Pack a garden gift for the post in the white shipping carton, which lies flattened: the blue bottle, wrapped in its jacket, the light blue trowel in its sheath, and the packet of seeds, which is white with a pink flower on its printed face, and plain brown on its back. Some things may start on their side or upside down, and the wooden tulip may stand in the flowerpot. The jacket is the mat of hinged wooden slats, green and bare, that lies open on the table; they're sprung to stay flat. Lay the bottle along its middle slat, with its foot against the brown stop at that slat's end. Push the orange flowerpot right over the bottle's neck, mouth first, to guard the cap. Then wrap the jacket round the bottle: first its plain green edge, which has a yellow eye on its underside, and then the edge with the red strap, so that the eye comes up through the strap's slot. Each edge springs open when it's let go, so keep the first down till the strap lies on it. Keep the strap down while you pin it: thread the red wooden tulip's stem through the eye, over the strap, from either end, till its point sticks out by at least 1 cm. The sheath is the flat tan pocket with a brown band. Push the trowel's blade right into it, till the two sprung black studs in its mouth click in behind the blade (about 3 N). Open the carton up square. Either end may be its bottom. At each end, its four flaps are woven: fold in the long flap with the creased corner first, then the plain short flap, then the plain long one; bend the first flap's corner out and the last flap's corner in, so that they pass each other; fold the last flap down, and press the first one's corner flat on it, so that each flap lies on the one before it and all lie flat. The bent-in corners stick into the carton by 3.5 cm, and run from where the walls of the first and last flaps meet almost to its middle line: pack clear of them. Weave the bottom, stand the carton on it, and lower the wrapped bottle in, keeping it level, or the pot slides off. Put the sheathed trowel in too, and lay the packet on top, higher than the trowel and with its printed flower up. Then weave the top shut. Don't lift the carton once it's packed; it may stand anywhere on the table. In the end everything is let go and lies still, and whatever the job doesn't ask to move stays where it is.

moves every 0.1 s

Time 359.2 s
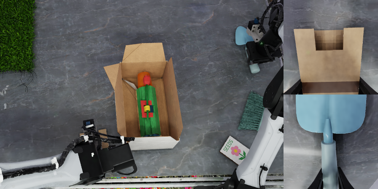C569 R610709365501600500599499514026 L479710283496596526598499520080

R500501499499500500475 L500501499499500500460
R500501499499500500475
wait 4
R499482498 L502479499500500498490
R499463498 L504458499501500497490
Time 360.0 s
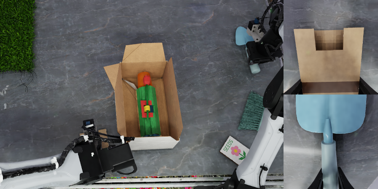C569 R610709365501600499599500514026 L479710283496597526598499520080

R499463501504497501490 L493454498499501494490
R498472501508494502490 L482458500499502491490
R495483498511489502490 L472467505500504486490
R493486502516485502490 L469474508500505483490
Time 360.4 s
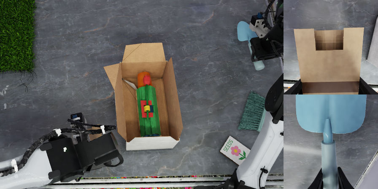C569 R609699363499600503598500521026 L474697284508597523597487521080

R487484511521482501490 L477472511502507479490
R483480520525480501490 L488466515503509476490
R479478524527479501490 L497460516505511474490
R477478525527479501490 L501457517505513474490
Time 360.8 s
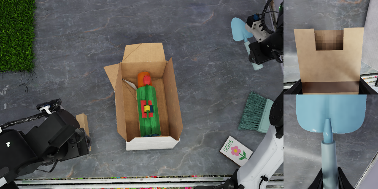C569 R604695362496598518593497537026 L466688289530592524591465520080

R480483523522484501490 L506466510505512481490
R479482524521485501490 L510462510506513481490
R479482523521485501490 L513453512507513479490
R480483518519487501490 L512450516509509478490
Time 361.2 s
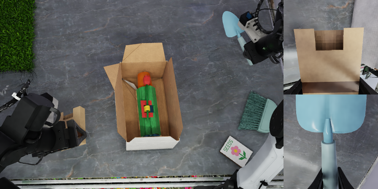C569 R598692365492595531586491549026 L464682293546586521585450516080

R474478519521485501490 L514449518508509477490
R470474521523483501490 L516452517505511476490
R465472521525481501490 L517447521506511473490
R462471522526481502490 L519442523509511471490
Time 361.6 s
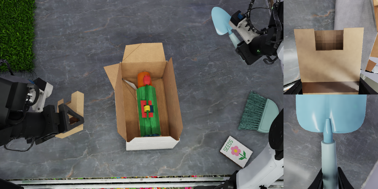C569 R591688366487590542579484559026 L465673298561577520575436515080

R471475520522485502490 L519451515510511476490
R468473521522485502490 L522446514511510475490
R464471521523483502490 L524443516511509473490
R470476517519487502490 L519451515510507478490
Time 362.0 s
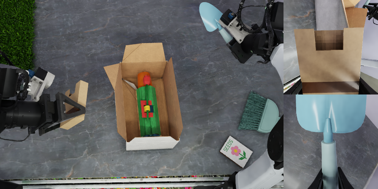C569 R581683369478582553569474568026 L469663303579560516559420511080

R466473517521485502490 L520455512508506477490
R465471518522485503490 L521460508505507475490
R470475515519487503490 L518465507505506479490
R465471516521486503490 L521463504506507477490
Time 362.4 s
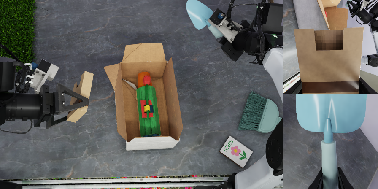C569 R572679372471575560560466572026 L474657305588545513544411508080

R462468516522485502490 L524458501507507475490
R467472514520487502490 L522460499508507478490
R464469514521485503490 L524456496510508477490
R462468514522484503490 L527453493512509475490
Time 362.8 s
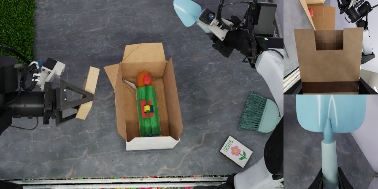C569 R562674374462567565551457574026 L479653305595528511527404509080

R467471513520487503490 L524457492511508478490
R461477513520485503490 L527463498509505477490
R458483515519484503490 L529466505508502475490
R467486513516486503490 L524471505508501479490
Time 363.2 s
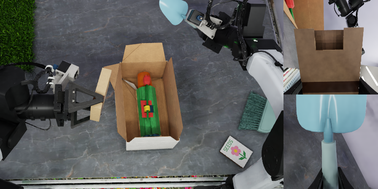C569 R552670376453558567541447574026 L486652304599512506511401511080

R465482514518486503490 L514469506509500484490
R465480515519485503490 L505462505513499488490
R466480515518486503490 L501462502515499491490
R461476515519485503490 L500469500513499493490
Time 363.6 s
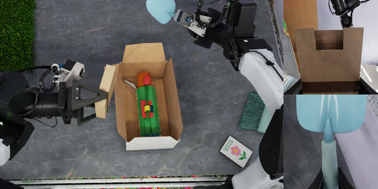C569 R544667378445550567533440573026 L489650306600505507504401510080

R460470516522484504490 L501473499511500494490
R466470516521486504490 L501475498510500495490
R463467515523485504490 L501477498510500495490
R461466514524483504490 L501478498510500495490
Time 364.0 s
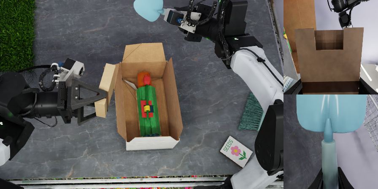C569 R533661381435540565524430567026 L489649306600503507503400508080

R467471512520486503490 L501478498510500495490
R465472510521484503490 L501479498509500496490
R463473508522483503490 L501480498508500496490
R459473508524481503490 L501480498508500496490
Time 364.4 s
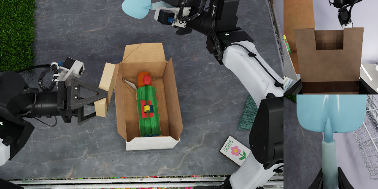C569 R523656383426530560516420558026 L489648306600503507502400507080

R456474506525479503490 L501480498508500496490
R459475504526479503490 L501480498508500496490
R462475502526479504490 L501480498508500496490
R465477500526479504490 L501480498508500496490
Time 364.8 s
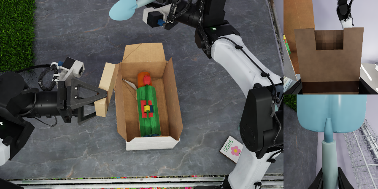C569 R511651384415518550507411545026 L489648306600502507502400507080

R467478498526478503490 L501481498508500497490
R471480496526478503490 L501483499508500497490
R474483494526478503490 L500486500506500498490
R478487492526478503490 L501489501505499498490
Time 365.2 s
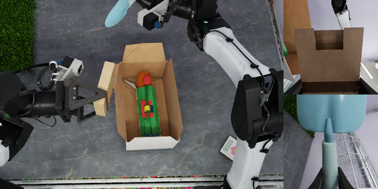C569 R504647384408509537502404529026 L488646306600501507500400504080

R481490491525478502490 L501490501504500498490
R486493489525479502490 L501490501504500498490
R491495487524480502490 L501491501503499499490
R493496482518486502490 L501492501503499499490
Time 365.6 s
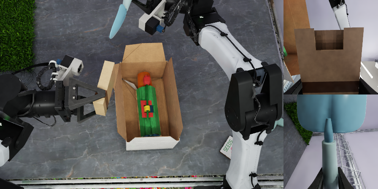C569 R500644381402502518499400508026 L488645306600500507500400502080

R495496481512492502490 L501493501
R496497482508496502490 L501493501
R496495482506498502490 L501493500
R496484482507499502490 L501493500
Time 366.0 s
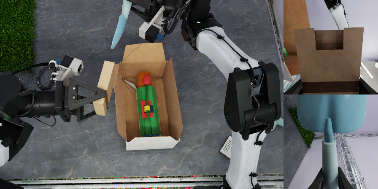C569 R498648378401503514498400507026 L488645306600500507500400502080

R497478483508500503490 L501493500
R498477485508501503490 L501493500
R499482488507501503490 L501493500
R501488493506500502490 L501493500
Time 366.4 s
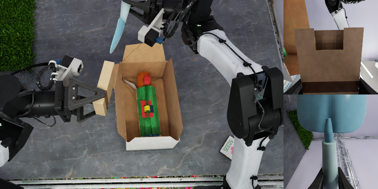C569 R498645374401502514499400504026 L488645305600500507500400502080

R503490496506500502490 L501494501
R503490497506500502490 L501496501
R503490497505500502490 L500498501
R503490497505500502490 L500498501
R503490497505500502490 L500498501
R502490497505500502490 L500498501
R502491497505500502490 L500498501
R502490497505500502490 L500498501
R503490497505500502490 L500498501
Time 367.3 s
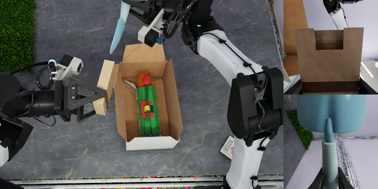C569 R498645374401502514499400504026 L489644305600499507499400501080

R503490497505500502490
R503490497505500502490
R502490497505500502490
R502490497505500502490
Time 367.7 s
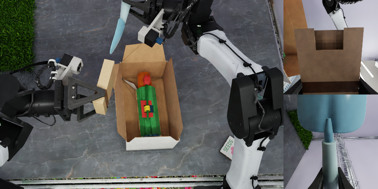C569 R498645374401501514499400504026 L489643305600499507499400500080

R502491497505500502490
R502491497504500501490
R502492497504500501490
R502491497504500501490
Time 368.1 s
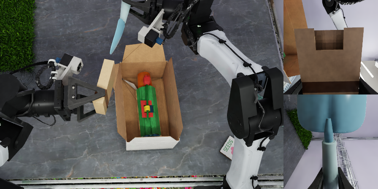C569 R498645374401501514499400502026 L489643306600499507499400500080

R501492491503499499490
R501492486503498497490
R501492486502498497490
R501494486501498498490
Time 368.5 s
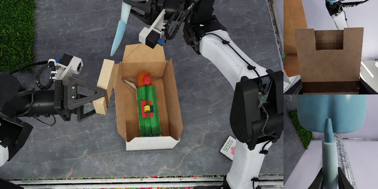C569 R498643371401503514497400501026 L489643306600499507499400500080

R499498486500497498490
R498502486500497498490
R498500488500497498490
R497499487
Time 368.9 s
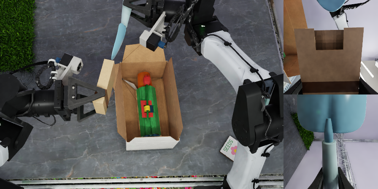C569 R498643369401506513494400502026 L489643306600499507499400500080

R497497486
R497497485
R497496487
R498495491
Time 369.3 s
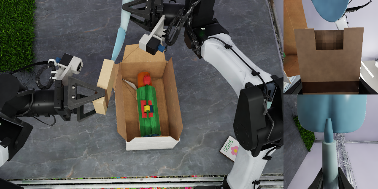C569 R498644367401507512494400502026 L489643306600499507499400500080

R498495494
R499496495
R499496496
R499496496
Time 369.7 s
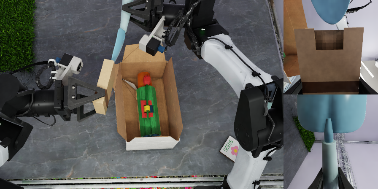C569 R498644366401507511494400502026 L489643306600499507499400500080

R499496497
R499496497
R499496497
R499496497
R499496497
R499496497
R500495498
R500497499
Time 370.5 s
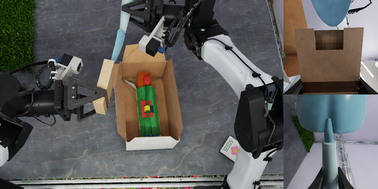C569 R497643365401506511494400502026 L489643306600499507499400500080

R500498500
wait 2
R498501496
R497504492
R495504486
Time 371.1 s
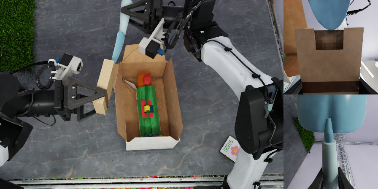C569 R497644363401506510494400501026 L489643306600499507499400500080

R494501484
R494497482
R494495482
R494496481
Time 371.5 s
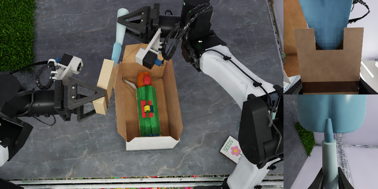C569 R495644356401506509494400500026 L489643306600499507499400500080

R493498481
R494500480
R494500479
R496502486
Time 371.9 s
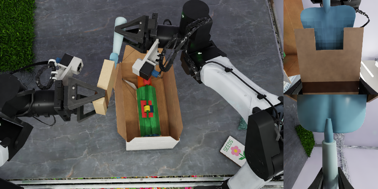C569 R494644350401506511494400500026 L489643305600499507499400500080

R494501484
R494500484
R495501485
R494500485
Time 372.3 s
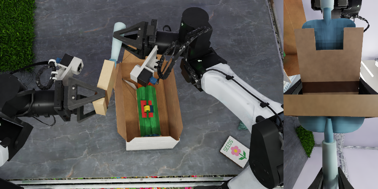C569 R493644346401506513494400499026 L489643305600499506499400500080

R494501485
R494502485
R494501488
R495501489
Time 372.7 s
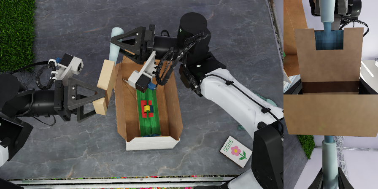C569 R491643342401506512494400499026 L489643305600499507499400500080

R497502491
R498502492
R499502493
R498502495
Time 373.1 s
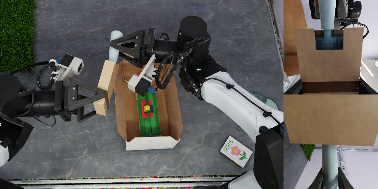C569 R491643340401506512494400499026 L489643305600499506499400500080

R498502496
R497502497
R497502497
R497502497
R497502497
R497502497
R497502497
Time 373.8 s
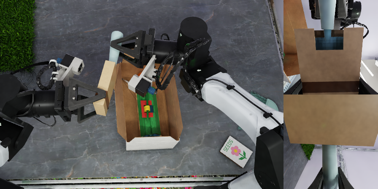C569 R491643339401506512494400499026 L489643305600499506499400500080

R497502497
R497502497
R497502497
R497502497
R497502497
R497502497499499501524
R498501497500499501524
R498501498500499501521
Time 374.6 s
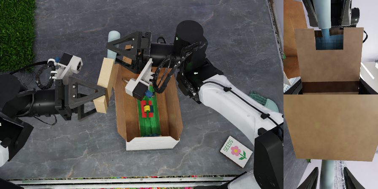C569 R489644336401505509495400501048 L489643307599499510499400500080

R505499506 L501500495500504500490
R508498510501503500500 L501500493500505500490
R509499511500503500500 L501501493500505500490
R523501509500502499500 L501500493500505500490
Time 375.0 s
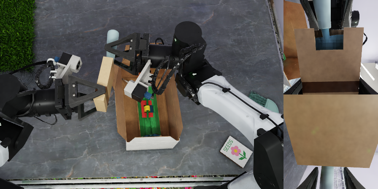C569 R488644335400505508495400500048 L489643307599499511499400500080

R538502506499502499500 L501500493500505500490
R542503505498501498500 L501501493500505500490
R537495510493503499500 L501500493500505500490
R526488513488503500500 L501500493500505500490
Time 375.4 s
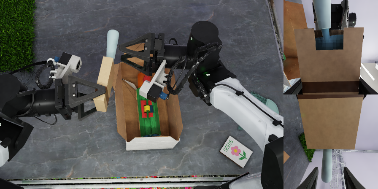C569 R497643335400505508495400502048 L489643307599499511499400500080

R520491514481504500500 L501497492503504508490
R519491517477506499500 L501493491506504515490
R519491520474509499500 L502500492505504522490
R520493523473512499500 L502514492502505527490
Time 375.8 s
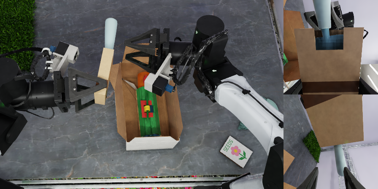C569 R500642336401507508495402521048 L489637309599506513507401493080

R519494521472512499500 L501530490497505530490
R519496520472512498500 L500538486494505531490
R519495518472511498500 L498535483495505531490
R519494516472511499500 L497527481497506529490
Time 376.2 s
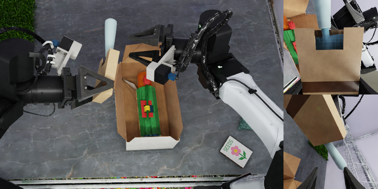C569 R502640338401512512496412548048 L489641310592536516538408491080

R518494515472512499500 L496520483499506528490
R517495513472512499500 L496518483499506528490
R517494512472512499500 L495518484499505528490
R517494512472512499500 L495518484499505528490
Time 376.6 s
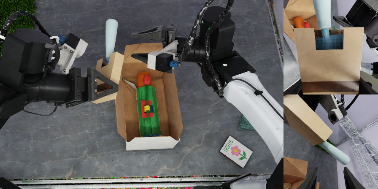C569 R504639338402516515498428569048 L489642310580558517560422486080

R517494511472512499500 L495515484498504519490
R517494511472513499500 L494512485496504510490
R513494507472512499500 L495511485495503504490
R510494504472511498500 L499507486495504501490
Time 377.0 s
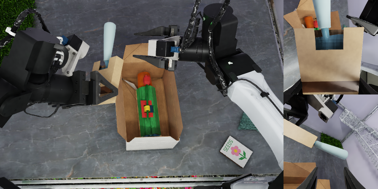C569 R505638338404521517503448586048 L488644309572567518570430486080

R510493503472512498500 L501505486496505500490
R511493503473513498500 L501504486495505499490
R511494501473513498500 L501504486495505499490
R510494501473513499500 L502504486496505499490
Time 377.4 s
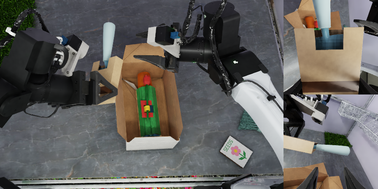C569 R506637336405527518511472595048 L487644309571568518570430486080

R510494502473513499500 L503504485496505499490
R510494501473514499500 L502504486496505499490
R509494500473514498500 L502503486496505499490
R509493499474514498500 L502503486495505499490
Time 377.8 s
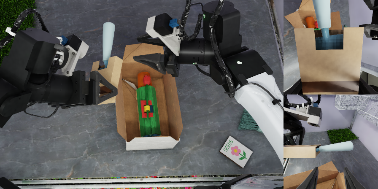C569 R506636333407533519519497598048 L487644309571568519570430486080

R509492499474515498500 L502503486495505499490
R510493499474515498500 L502503486495505499490
R509494499474516498500 L502503486496505498490
R509494498475516498500 L503503486496505498490
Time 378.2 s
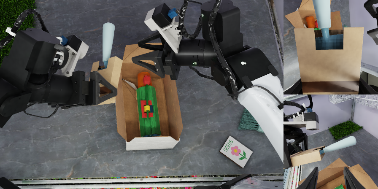C569 R506634330410539520530521593048 L487644309571568518570430486080

R508495497475516498500 L503503486496505498490
R508494498476517498500 L503503486496505498490
R508493498476517498500 L502503487496505498490
R508493498476517498500 L502503487496505498490
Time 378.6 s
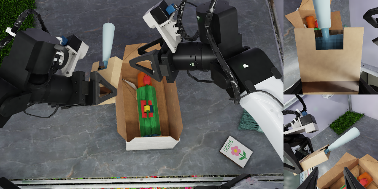C569 R505633327413544520539539583048 L487644309571568518570430486080

R507497499476518498500 L502502487496505498490
R506500500475519497500 L503502487496505498490
R504504501475519496500 L503502487496505498490
R504504503475519495500 L503502487496505498490
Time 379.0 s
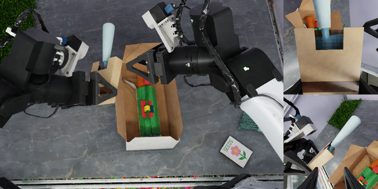C569 R504633323416551520550557565048 L487644309571568518570430486080

R503505504476520495500 L503502487496505498490
R503507505475520495500 L503502487496505498490
R503509504475521495500 L502503488496504499490
R503507504476522495500 L501502491497503499490
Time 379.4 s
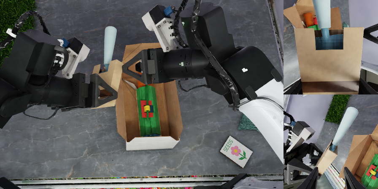C569 R502632320420557519560568543048 L487645307572568515569429486080

R502506504477522494500 L501501494
R502505504478522494500 L501501496
R502506505478523494500 L501501497
R503508505479523494500 L501501497
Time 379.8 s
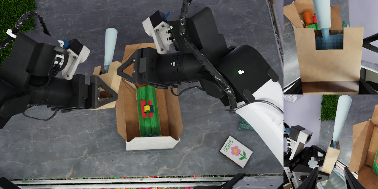C569 R500632316426565519567573514048 L487645306572567514569429486080

R505508508484518495500 L501501497
R505507509486517495500 L501501497
R504507509486518495500 L501500498
R502505508488516495500
